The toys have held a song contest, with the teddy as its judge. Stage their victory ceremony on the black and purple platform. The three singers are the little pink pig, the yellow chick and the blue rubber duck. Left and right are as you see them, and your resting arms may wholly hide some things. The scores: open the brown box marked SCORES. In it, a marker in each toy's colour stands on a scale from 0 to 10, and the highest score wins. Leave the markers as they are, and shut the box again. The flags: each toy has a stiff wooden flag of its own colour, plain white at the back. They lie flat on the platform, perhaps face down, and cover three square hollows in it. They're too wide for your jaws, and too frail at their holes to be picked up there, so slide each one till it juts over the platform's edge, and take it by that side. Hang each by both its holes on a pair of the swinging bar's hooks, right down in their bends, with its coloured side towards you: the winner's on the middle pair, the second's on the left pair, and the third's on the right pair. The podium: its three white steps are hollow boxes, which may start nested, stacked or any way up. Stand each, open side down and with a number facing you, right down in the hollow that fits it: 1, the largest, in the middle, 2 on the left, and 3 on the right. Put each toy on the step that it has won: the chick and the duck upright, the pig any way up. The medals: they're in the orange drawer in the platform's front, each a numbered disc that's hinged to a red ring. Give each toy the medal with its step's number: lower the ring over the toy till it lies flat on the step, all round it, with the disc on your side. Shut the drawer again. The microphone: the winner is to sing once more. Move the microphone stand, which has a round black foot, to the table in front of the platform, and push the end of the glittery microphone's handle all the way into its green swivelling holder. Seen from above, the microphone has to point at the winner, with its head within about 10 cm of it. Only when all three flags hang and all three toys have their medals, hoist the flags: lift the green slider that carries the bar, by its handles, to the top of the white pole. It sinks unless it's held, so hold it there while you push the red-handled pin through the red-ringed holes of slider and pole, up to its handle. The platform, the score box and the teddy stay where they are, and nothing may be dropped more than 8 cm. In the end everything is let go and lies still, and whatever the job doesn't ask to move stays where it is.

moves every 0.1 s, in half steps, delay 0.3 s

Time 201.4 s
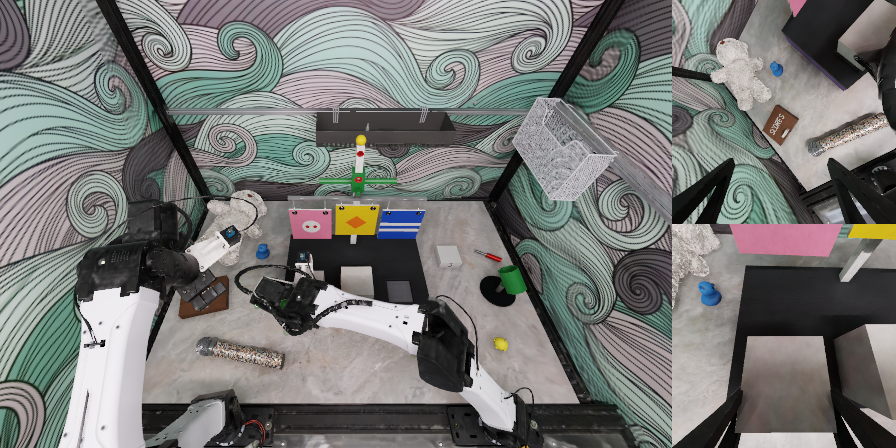C550 R483671337502573568600497500077 L431630326493586550566542437097

R509510503
R510510504
R510510504
R509510503
R510510504
R510510504
R510510504
R509510503
R509510503
R509508503
R507508501
R507508501
R507508501
R507508501
R507508501
R507506501
R506504500
R503502500
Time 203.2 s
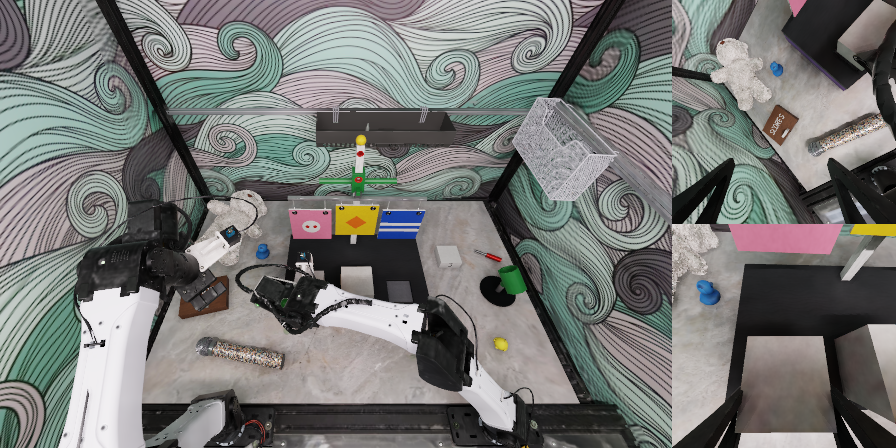C550 R483672337502574567600497500077 L431630326493586550566542437097

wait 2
R503510503500498497500
R504516507
R502520507503498497500
R502522507
R499520507
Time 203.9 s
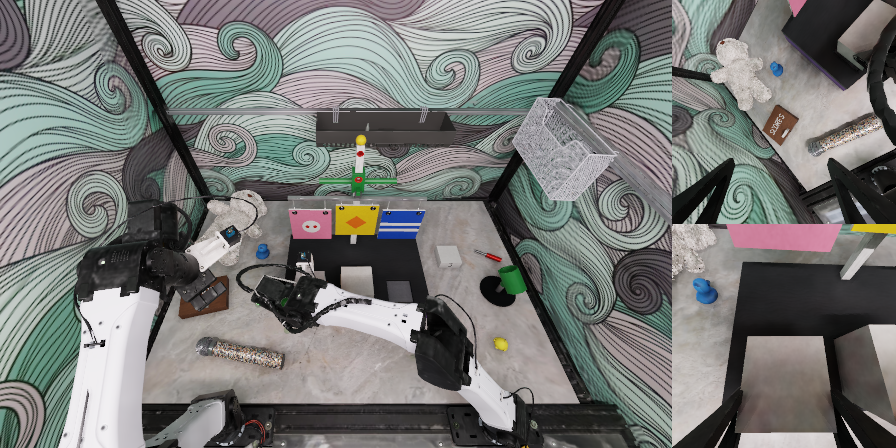C550 R483672338503574567600496500077 L431630326493586550566542437097

R497518509
R495512511
R490506516
R488504519
